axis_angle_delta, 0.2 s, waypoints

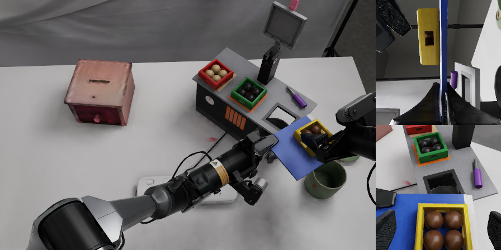R 347 -273 253, 65 40 -65, 51 -86 -3, 88. L 346 -177 194, 52 -85 -6, -3 5 -100, 4. Camera 8 6 847, 51 -1 -86, -2 -100 0

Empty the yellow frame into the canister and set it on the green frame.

right position: -3.4 -5.5 -5.2; rotation: -0.28 0.65 -0.71 3.5; gripper: 9.0
left position: -2.2 -5.4 -3.9; rotation: -0.41 -0.28 -0.87 3.8; gripper: 0.0
